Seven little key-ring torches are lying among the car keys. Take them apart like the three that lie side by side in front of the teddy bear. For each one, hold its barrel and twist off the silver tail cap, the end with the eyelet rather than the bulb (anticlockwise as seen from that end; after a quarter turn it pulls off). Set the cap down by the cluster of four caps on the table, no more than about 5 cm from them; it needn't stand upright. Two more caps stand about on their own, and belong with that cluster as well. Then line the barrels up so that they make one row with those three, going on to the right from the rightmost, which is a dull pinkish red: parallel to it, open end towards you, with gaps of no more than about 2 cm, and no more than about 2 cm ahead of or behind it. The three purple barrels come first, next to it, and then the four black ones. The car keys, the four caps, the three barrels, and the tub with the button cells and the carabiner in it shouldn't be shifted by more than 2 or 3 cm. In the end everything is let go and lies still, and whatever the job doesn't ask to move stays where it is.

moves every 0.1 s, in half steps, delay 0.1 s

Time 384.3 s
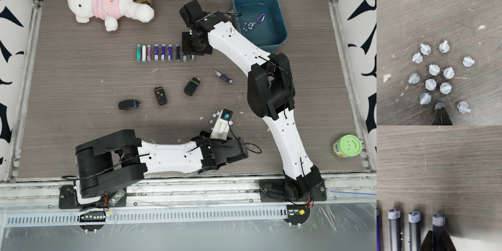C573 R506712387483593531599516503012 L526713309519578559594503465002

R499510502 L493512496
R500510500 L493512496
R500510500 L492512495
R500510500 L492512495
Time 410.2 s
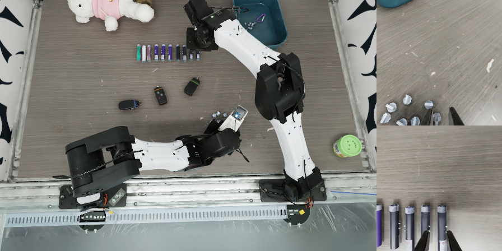C573 R511703388487591539599513504020 L540702315555556562576496435019

R503414499504506505500 L489452498498496499500
R547418490499516502500 L451448509497486505500
R588426481496524500500 L416444520495478508500
R637458464491528496500 L376458530494472510500
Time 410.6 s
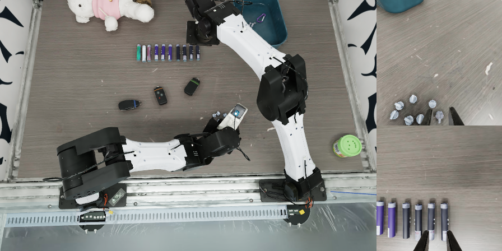C573 R512696387487591540599513503020 L537697315553556563578497437019

R669472463491532496500 L342486539493470515500
R670476469495530497500 L334514536490472520500
R647474478500526500500 L346522529490474520500
R597470489505518503500 L388512516491482513500
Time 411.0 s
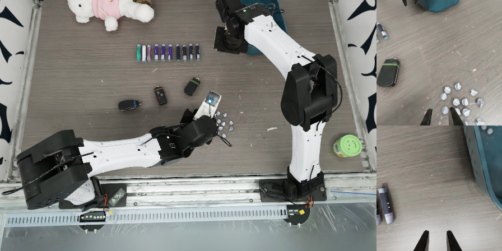C573 R538697380497595531599507486020 L516693322541560569586500449019

R564466496508512503500 L419506507494488510500
R531464503509504504500 L452504500494494506500
R511464505509500504500 L469504497495496504500
R506464506509500504500 L478504493
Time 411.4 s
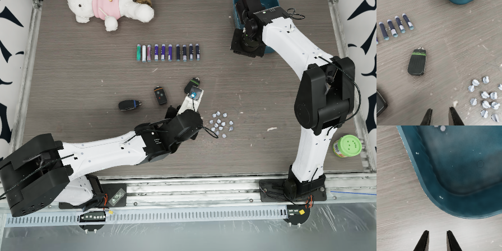C573 R548698378500595530597506478020 L506693324534563570589502455019

R502464504508498503500 L481504493
R503464502508500503500 L483502494
R503464502507500504500 L483502494
R505464503507500504500 L483502494
R505464503507500504500 L483502494
R502464501507500504500 L483502494
R501464503507500504500 L483502494
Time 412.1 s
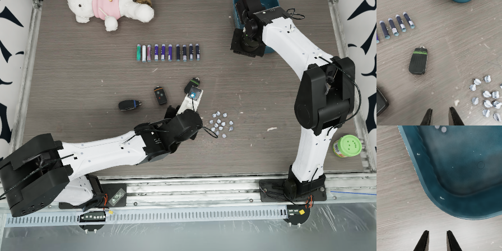C573 R548698378500595530598507479020 L505694324533563570589503455019

R502464501507500504500 L486500496
R503464502507500504500 L492500497
R503464502507500504500 L497500498
R503464502507500504500 L498502496
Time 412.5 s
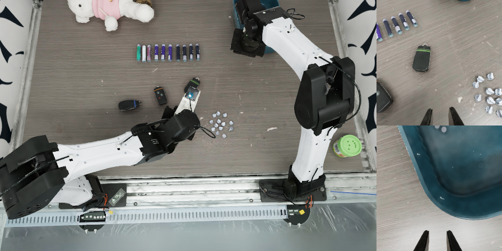C573 R548698378500595530598507479020 L504694324533564570589503455019

R502464501507500504500
R502464501507500504500
R502468501507500504500
R502474501
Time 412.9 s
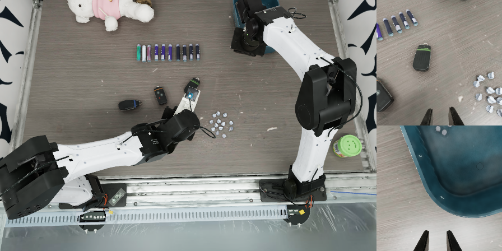C573 R548696378500595532597507479020 L503694324532564570589503455019

R502478501
R502478501
R502478501
R502478501
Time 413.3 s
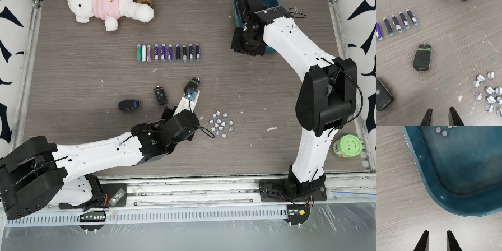C573 R548696378500595532597507479020 L503694323532564570590503456019

R502478501
R502478501
R502480501
R503488499
R503496499
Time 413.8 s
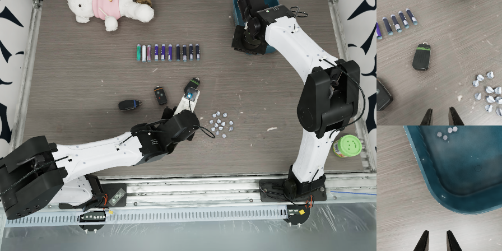C573 R548693378499594534597509479020 L503694323533564569590503456019

hold
hold
hold
hold
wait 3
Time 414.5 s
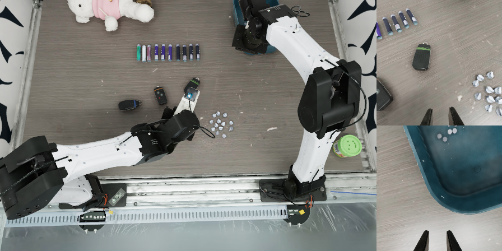C573 R549693379498594534597509479020 L503694323533564569590503456019

hold
hold
hold
hold
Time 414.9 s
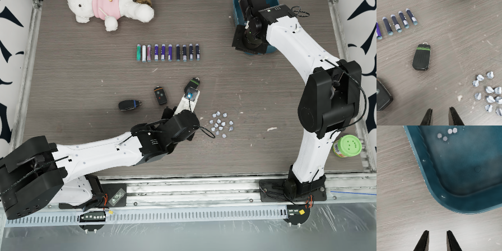C573 R549693378498594534597509479020 L503694323533564569590503456019

hold
hold
hold
hold
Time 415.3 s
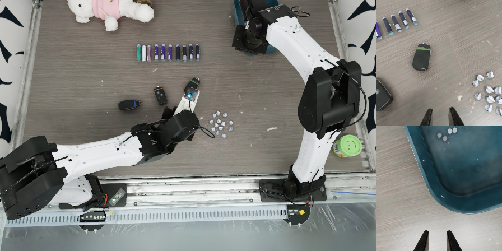C573 R549693378498594534597509479020 L503694323533564569590503456019

done
